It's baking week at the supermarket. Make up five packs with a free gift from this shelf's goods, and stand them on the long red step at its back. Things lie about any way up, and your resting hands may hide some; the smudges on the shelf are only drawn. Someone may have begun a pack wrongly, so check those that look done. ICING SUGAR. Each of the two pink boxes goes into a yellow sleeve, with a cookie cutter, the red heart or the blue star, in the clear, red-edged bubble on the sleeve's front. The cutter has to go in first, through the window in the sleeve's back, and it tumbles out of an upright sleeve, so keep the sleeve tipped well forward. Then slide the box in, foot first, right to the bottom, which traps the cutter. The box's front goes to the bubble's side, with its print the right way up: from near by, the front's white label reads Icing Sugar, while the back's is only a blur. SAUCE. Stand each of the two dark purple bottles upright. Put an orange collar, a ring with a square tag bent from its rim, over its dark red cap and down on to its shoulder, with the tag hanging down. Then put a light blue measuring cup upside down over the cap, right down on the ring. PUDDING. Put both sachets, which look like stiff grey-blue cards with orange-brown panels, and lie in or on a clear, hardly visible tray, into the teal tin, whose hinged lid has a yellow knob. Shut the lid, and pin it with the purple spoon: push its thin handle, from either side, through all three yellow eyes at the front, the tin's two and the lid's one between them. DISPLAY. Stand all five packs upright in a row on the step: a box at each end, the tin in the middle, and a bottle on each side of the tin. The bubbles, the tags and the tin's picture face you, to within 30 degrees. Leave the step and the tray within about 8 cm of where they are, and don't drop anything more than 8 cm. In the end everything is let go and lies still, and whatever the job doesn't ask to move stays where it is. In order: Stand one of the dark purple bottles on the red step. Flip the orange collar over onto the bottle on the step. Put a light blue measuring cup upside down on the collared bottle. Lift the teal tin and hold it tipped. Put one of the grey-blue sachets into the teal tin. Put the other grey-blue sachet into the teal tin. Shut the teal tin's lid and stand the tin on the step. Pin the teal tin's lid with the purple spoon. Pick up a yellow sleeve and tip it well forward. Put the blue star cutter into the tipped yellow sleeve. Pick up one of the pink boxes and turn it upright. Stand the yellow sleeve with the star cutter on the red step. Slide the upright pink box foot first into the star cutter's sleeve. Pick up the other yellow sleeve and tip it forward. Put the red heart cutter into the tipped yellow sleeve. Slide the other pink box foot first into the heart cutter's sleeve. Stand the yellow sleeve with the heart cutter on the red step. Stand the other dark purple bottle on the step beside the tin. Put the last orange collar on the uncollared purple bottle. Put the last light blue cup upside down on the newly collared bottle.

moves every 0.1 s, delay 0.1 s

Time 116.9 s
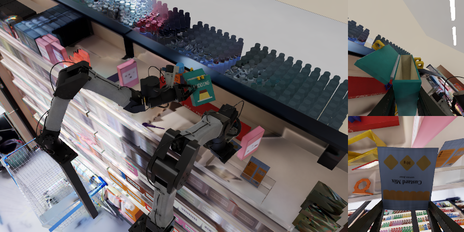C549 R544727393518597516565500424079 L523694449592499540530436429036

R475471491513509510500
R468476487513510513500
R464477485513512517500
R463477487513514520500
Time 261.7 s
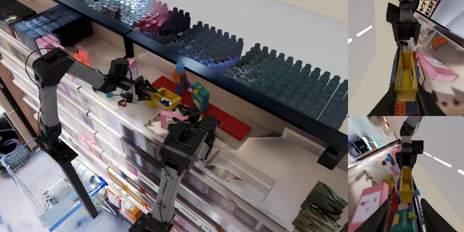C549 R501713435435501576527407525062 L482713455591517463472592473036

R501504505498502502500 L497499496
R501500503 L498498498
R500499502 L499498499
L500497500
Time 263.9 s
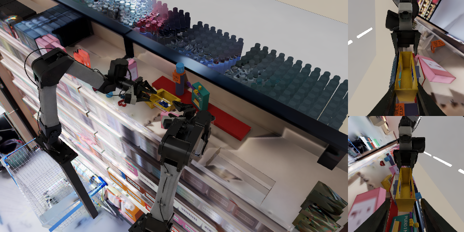C549 R497713441435501576528407525062 L482713454591517462472592473036

R499501506
R499501506
R497502506499501500500
R498502505
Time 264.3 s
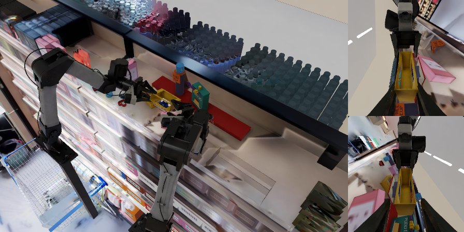C549 R495713443435501576528407525062 L482713454591517462472592473036

R500502504
R502502502
R502503501
R502503501
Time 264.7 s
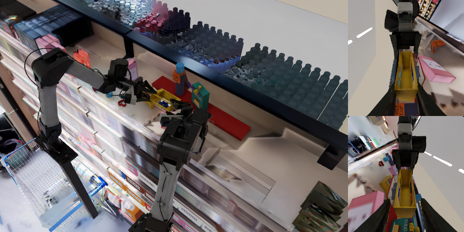C549 R495713443435501576528407525062 L482713454591517462472592473036

R502503501
R501502501
hold
hold
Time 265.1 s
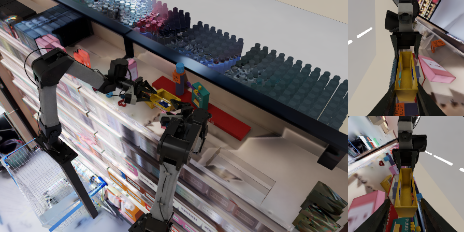C549 R495714443436501577529408526062 L482713454591517462472592473036

hold
hold
R500500500500499500460
R500500500500499500460
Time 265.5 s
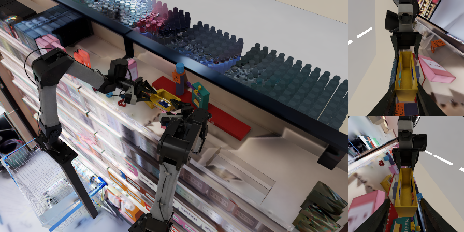C549 R495714443436501577529408525043 L482713454591517462472592473036

R500500500500499500460
R500500499500500500465
R500500499500500500465
R500500499500500500465
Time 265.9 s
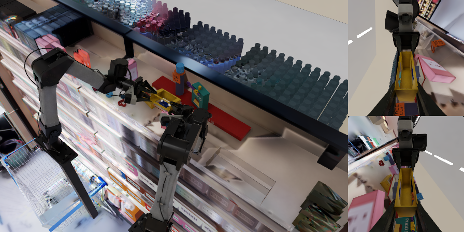C549 R495714443436501577529408526036 L482713454591517462472592473037

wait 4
L500500500500500500520
L500500500500500500520
L500501500500500500517
L500502500
L500503500
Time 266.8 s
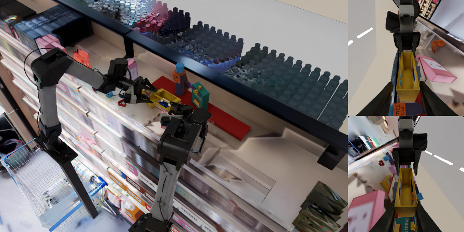C549 R495714443436502577529408526036 L482712454591516462472592474054

L500503501
L500503501
L500503500
L500503500
L500503500
L500503500
L500503500
L500503500
L500503500
L500503500
L500503500
L500503500
L500503500
L500502500
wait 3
L496499501501501499500
L492496501502502498500
L479493507502502498500
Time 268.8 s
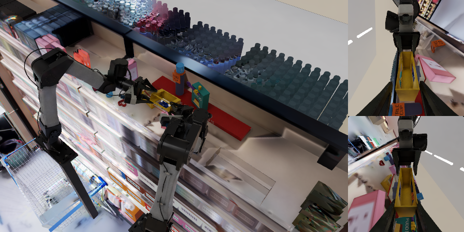C549 R495714443436502577529408526036 L481713454591517462472592473054

L467489512503501498500
L468485511504502497500
L472481508502501497500
L475485507498499500500
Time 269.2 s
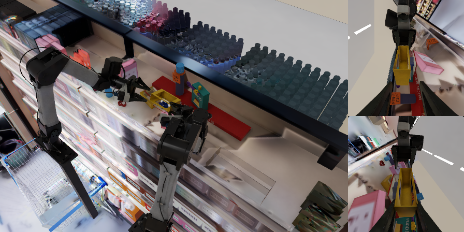C549 R495714443436502577529408526036 L471714459591519463469590469054

R509487504504503496490 L485495502493497504500
R519476508508505491490 L496500498491496506500
R520470509510506490490 L503501495491496506500
R527453513514508486490 L504502497489495507500
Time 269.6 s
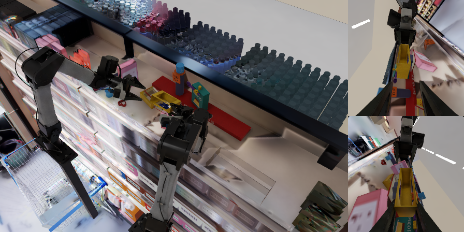C549 R497715444437504578526407526036 L468716460591521465466585460054

R530444515515509485490 L505504497488494508500
R532439516517509484490 L505506498487493509500
R527447513516508486490 L504506498490494508500
R527450512514508487490 L505508498489494509500
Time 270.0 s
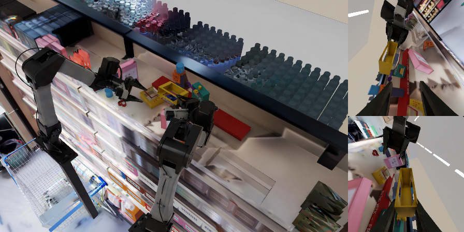C549 R505704448443503582517403515036 L469717460591524467462577449054

R527450512512508487490 L505510498488494510500
R531443513513509486490 L506511498487493511500
R525447509513507487490 L505508500490495508500
R524446508513507488490 L507509500488493509500
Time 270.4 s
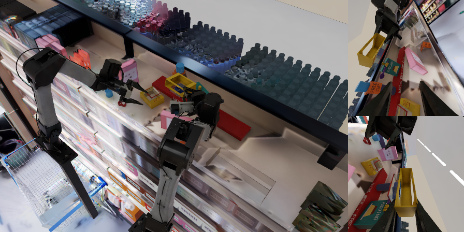C549 R512697452449504586509401509036 L470721458590529468457566438054

R524448509512507489490 L509512500485492512500
R519456506509506491490 L510515498482491514500
R513465503507504494490 L512515500481490514500
R507474500506503496490 L513511503482490514500
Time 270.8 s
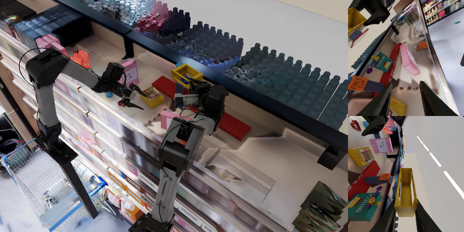C549 R517691454453503588503400505036 L471729456587537469454544423054

R505474500506502497490 L514510504481489514500
R505474500506502497490 L515508504482489513500
R505474499506502497490 L516509503482489513500
R505474499506502497490 L515510502482490513500
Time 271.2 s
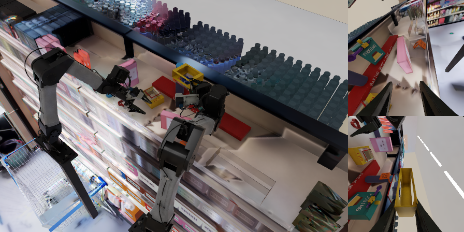C549 R517691454453503588503400505036 L473734455584544468456522413054

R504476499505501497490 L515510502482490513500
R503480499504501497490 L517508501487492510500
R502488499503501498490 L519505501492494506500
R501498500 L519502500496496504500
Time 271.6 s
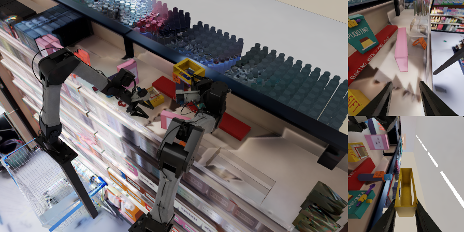C549 R518684454454499589500400499036 L476741453580550467462499408054

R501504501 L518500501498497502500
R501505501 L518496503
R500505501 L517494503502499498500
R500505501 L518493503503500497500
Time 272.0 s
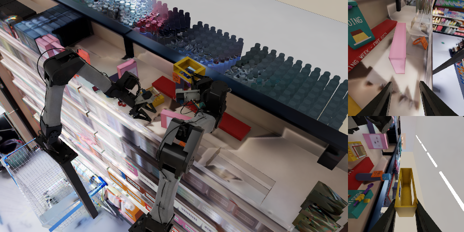C549 R518683454454499589500400499036 L478743452579551466464495407054

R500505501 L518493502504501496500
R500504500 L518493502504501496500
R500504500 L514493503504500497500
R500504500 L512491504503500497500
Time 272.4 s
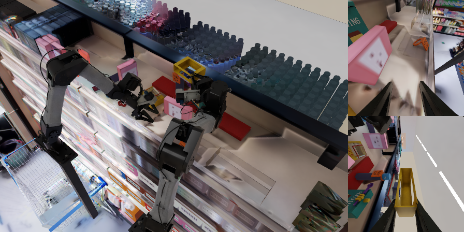C549 R518683454455499589499400499036 L480744451579551466463497407054

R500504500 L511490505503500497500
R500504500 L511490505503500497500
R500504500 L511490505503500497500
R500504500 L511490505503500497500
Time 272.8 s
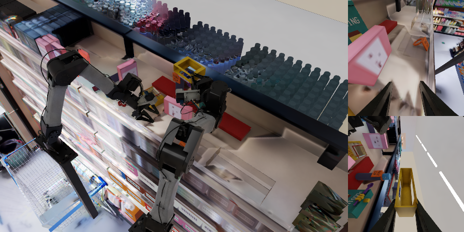C549 R518683454455499589499400499036 L481743452580550467463498407054

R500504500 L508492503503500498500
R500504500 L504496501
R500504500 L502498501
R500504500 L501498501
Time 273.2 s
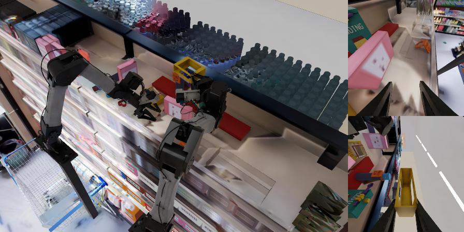C549 R518683454455499589499400499036 L483742452580550468463500407054

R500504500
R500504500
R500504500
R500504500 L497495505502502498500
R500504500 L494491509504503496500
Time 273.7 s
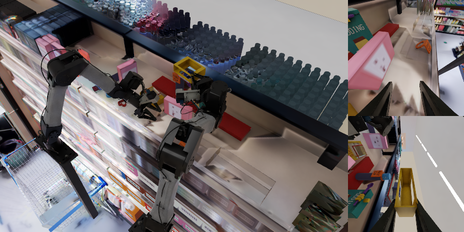C549 R518684454455499589499400499036 L483742453580550468463500407054

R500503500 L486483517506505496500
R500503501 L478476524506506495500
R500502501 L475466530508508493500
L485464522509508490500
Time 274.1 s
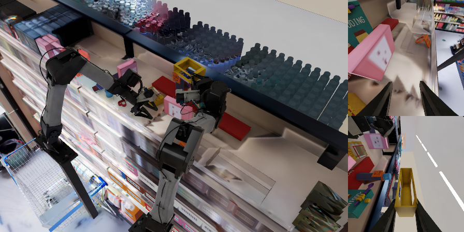C549 R518684454455500589500400499036 L476742459577554466461498408054

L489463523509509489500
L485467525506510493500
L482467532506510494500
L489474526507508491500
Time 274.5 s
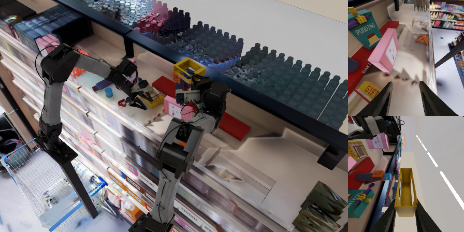C549 R518685454455500589500400500036 L471731469576554464455503411054

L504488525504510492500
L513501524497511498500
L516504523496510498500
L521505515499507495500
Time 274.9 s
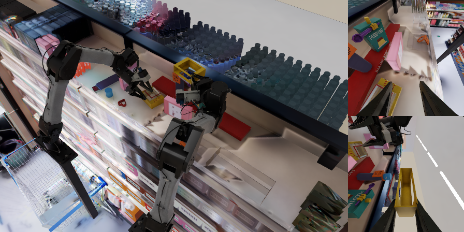C549 R518685454455500589500400500036 L475731477572554456448501415054

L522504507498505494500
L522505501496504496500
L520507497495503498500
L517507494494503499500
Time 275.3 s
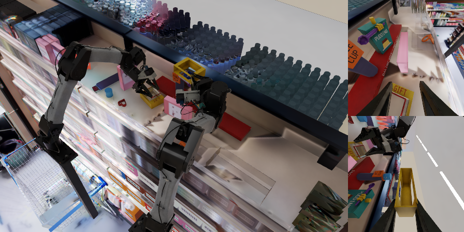C549 R518685454455500589500400500036 L481733480572553455445503416054

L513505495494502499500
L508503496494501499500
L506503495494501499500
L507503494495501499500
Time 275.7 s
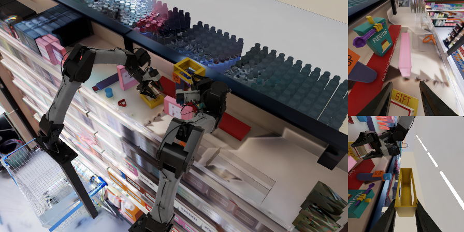C549 R518685454455500589500400500036 L484735480572552454444503417054

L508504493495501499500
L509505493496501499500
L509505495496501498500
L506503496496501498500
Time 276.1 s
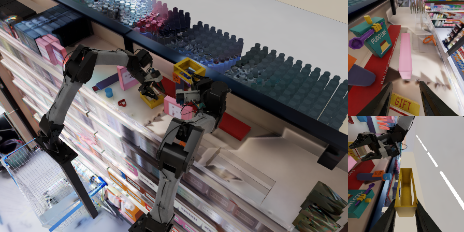C549 R518685454455500589500400500036 L487736478571552453444502417054

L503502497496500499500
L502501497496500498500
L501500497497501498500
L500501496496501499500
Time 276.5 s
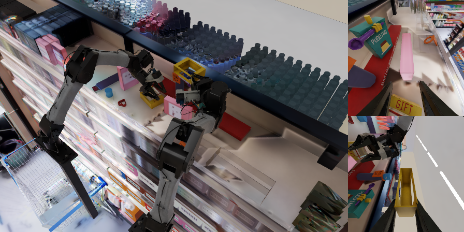C549 R518685454455500589500400500036 L487736479572552453444503417054

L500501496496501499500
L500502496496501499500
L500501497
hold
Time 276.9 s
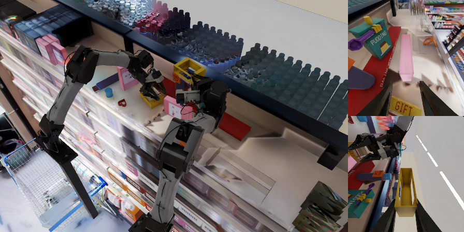C549 R518685454455500589500400500036 L487736478572550451443501418054

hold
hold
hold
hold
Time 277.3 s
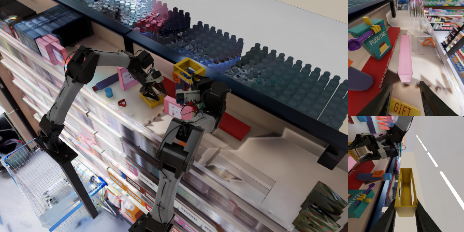C549 R518685454455500589500400500036 L487736477572549451443500418054

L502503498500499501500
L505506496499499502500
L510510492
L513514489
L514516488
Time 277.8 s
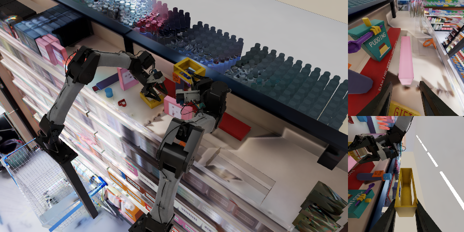C549 R518685454455500589500400500036 L491737476572548450443501418054

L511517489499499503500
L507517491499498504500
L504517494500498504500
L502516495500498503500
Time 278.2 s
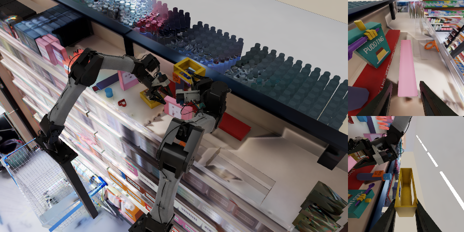C549 R518685454455500589500400500036 L496738473573547450443502418054

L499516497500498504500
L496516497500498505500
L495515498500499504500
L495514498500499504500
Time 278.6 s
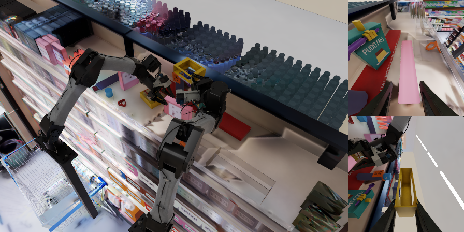C549 R518685454455500589500400500036 L497738473573547450443502418054

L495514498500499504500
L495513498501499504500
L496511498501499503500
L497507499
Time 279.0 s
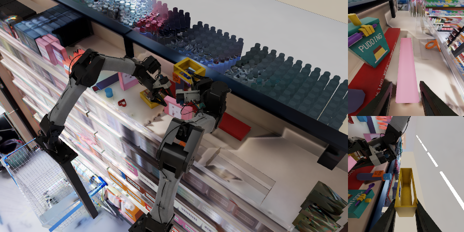C549 R518685454455500589500400500036 L496741472572549450443500418054

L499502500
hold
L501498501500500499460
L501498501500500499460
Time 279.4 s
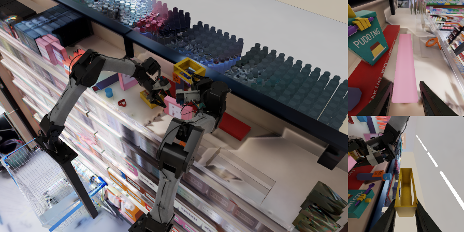C549 R518685454455500589500400500036 L495742472572550451444500417027

L500498500500500499466
L500498500500500500480
L500498500500500500480
L500498500500500500480
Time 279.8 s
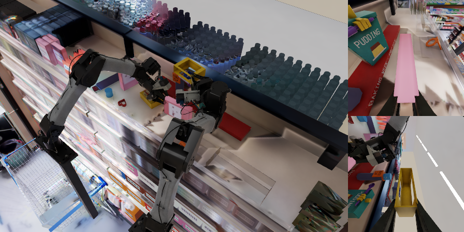C549 R518685454455500589500400500036 L495742472572550451444500417021

L500491500
L500485500
L500485500
L501485502
L502485502
L502485502
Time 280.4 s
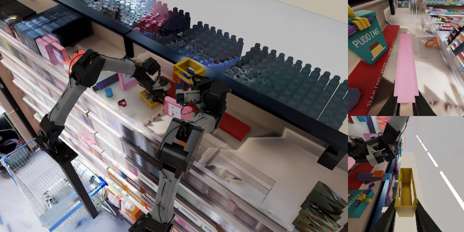C549 R518684454455500589500400500036 L495742472571550450444498417021

L502486503502500498490
L502485503502500498490
L503486503502500498490
L503486503503500497490
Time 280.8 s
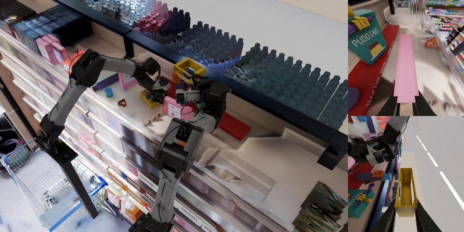C549 R518684454455500589500400500036 L495742471571550450444497417021

L503487503503500497490
L503488503502500497490
L503489502501501497490
L503491501501501497490
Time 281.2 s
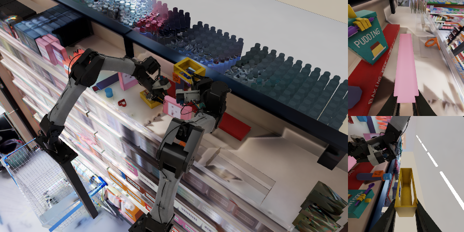C549 R518684454455500589500400500036 L495741472571551451444498417021

L502493500
L501495499
L501497499
hold
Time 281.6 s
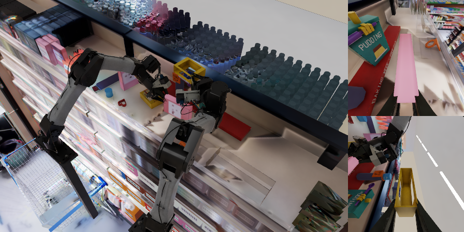C549 R518684454455500589500400500036 L495739472571551452444500417021

hold
hold
hold
hold
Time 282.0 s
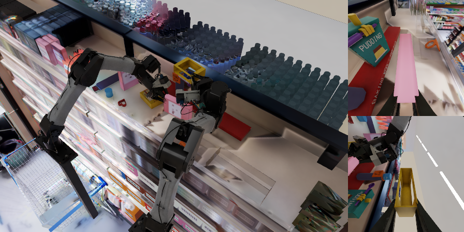C549 R518684454455500589500400500036 L495739472572550451444500417021

hold
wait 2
L500497501
L500493502501499501490
L500478502
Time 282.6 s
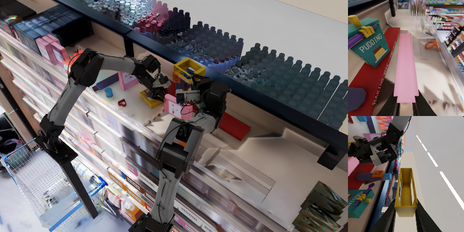C549 R518684454455500589500400500036 L496738472572550451444500417021

L499465501
L501465503
L499461500500498500490
L495464496496497503490
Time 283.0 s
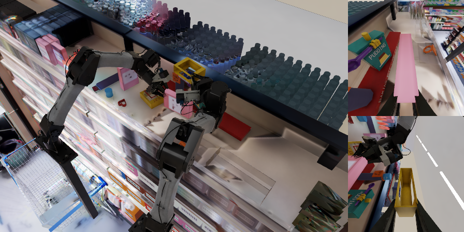C549 R518684454455500589500400500036 L496727472572549451444501417021

L486473484489494505490
L480480476484491504490
L477490472482491506490
L473499467477489508490
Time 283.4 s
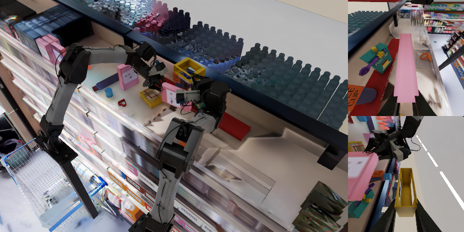C549 R518684454455500589500400500036 L491716467576545453448497414021

L473506465475487507490
L474509467476488509490
L473506466473487509490
L473504466473485507490
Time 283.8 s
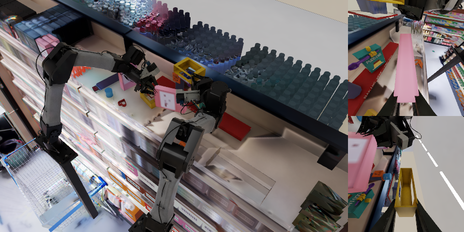C549 R518684454455500589500400500036 L485713459582536455457486411021

L477508472475488509490
L477508471472487509490
L477508472472484507490
L472508468469481507490
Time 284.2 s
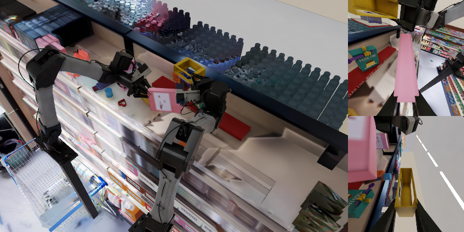C549 R518684454455500589500400500036 L478708449588523459465474410021

L473507470468480508490
L476507476467478508490
L478508481467476507490
L480508485468475506490
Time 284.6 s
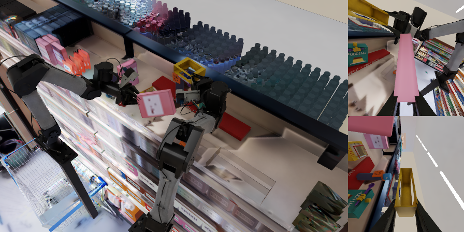C549 R518684454455500589500400500036 L468702434594509466474453415021

L481507489468474505490
L482506494469473503490
L482504497470472502490
L483504501470472501490
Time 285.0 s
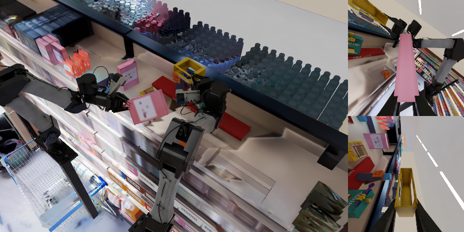C549 R518684454455500589500400500036 L462698424597500476482437425021

L483503503470471501490
L484505507470470501490
L484507509470469501490
L484509512470468502490
